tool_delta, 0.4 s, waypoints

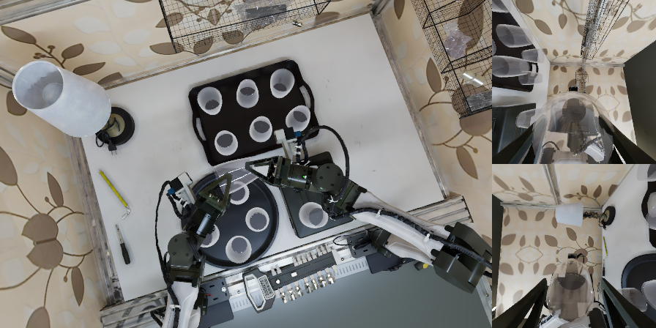R 11 703 72, -98 3 20, 4 100 2, 75. L -45 700 41, 53 -1 85, -2 -100 0, 74. Camera 974, 0 99 11, 100 0 0

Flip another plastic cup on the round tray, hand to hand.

R498495508501499499445 L499499500500500500459
